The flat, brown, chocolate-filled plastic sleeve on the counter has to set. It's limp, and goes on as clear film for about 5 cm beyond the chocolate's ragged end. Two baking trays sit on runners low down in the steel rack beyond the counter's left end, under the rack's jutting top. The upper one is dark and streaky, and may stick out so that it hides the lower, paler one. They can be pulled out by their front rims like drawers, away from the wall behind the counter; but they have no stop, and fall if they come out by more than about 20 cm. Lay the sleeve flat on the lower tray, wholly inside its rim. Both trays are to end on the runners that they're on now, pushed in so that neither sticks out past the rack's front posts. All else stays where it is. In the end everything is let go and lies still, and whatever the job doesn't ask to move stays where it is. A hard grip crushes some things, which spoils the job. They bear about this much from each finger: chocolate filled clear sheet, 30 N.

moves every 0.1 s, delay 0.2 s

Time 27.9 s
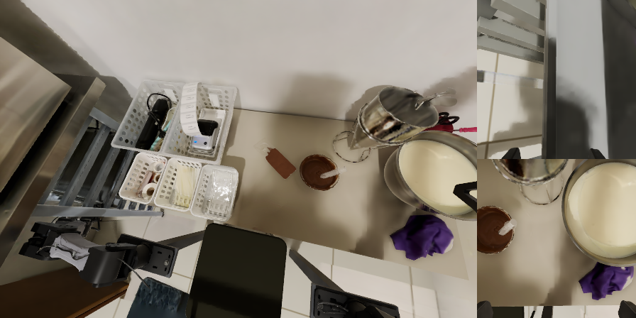C570 R592567259509590543598501479092 L275717270453560565515433573050

L498502498499498500476
hold
hold
hold
hold
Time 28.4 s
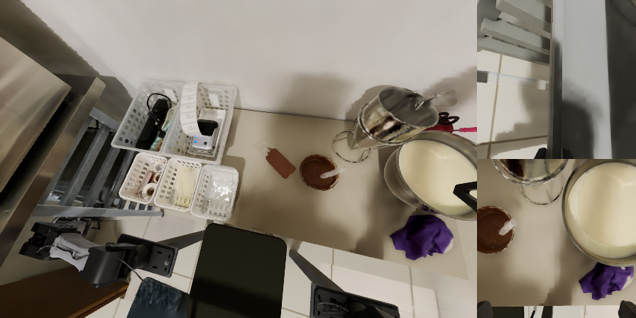C570 R592567259509590543598501479092 L274718270452560563514434574011

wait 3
L498499494
L497499488
L495499478
L494498470
L491498456499499501490
L489498446499499501504
L489498441500499501500
L490498442500500501500
L491498447501501502500
L492498449500501502500
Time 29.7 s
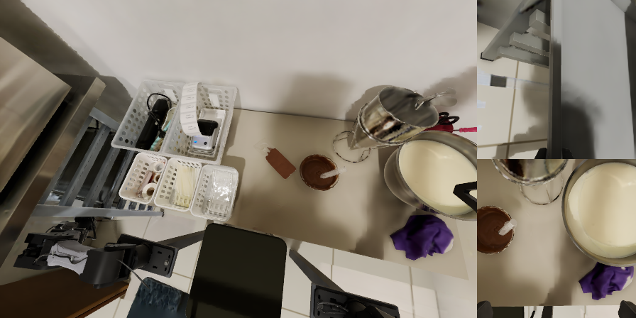C570 R592567259509590543598501479092 L271718256449561561514436576011

L493498453
L494498455
L496498463501499500500
L498498470
L500498480
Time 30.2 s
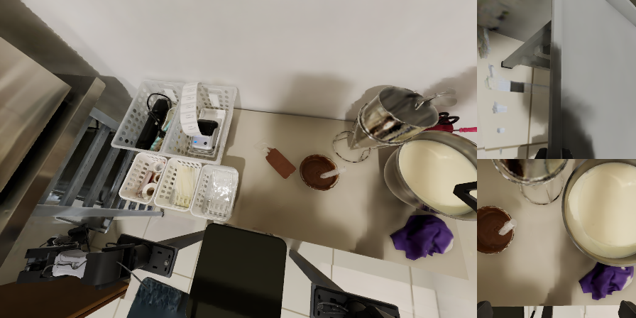C570 R592567259509590543598501479092 L267718240448561560516438577011

L501498488
L502498492503500499500
L502498492503500499500
L502498492503500499500
L502498493503500499500
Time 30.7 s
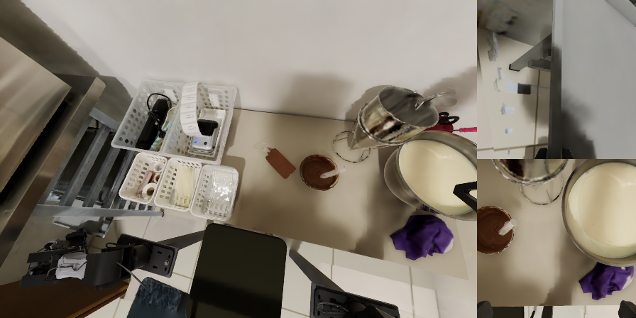C570 R592567259509590543598501479092 L266718236447561559516439578010

L502498494503500499500
L503498498503501499500
L502498504503502499500
L502498508503502499500
L502499509502502499500
